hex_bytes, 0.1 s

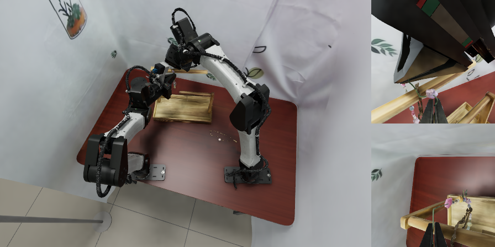R -66 601 597, -48 76 45, 82 57 -9, 3. L -57 627 548, 64 6 77, 77 1 -64, 3. Camera 862, -1 89 46, 100 1 0

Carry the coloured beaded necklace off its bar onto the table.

81E8457C6800800800FFF81084D833800800800FFF
